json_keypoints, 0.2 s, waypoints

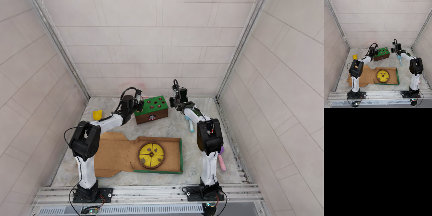R 575 -161 160, 79 22 -57, -26 96 1, 34. L 554 75 180, 88 -35 -32, 41 90 16, 30. Camera -122 -58 893, 64 -2 -77, -2 -100 1
{"right": {"points": [480.4, -187.2, 228.7, 582.4, -187.1, 159.9, 568.1, -134.6, 160.3]}, "left": {"points": [448.5, 116.0, 218.2, 564.5, 96.8, 183.6, 544.2, 52.3, 175.8]}}

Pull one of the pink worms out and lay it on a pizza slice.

{"right": {"points": [448.5, -141.8, 243.4, 549.3, -112.3, 179.6, 522.0, -66.3, 180.0]}, "left": {"points": [443.7, 89.9, 231.6, 559.8, 62.7, 203.3, 535.6, 22.0, 187.4]}}
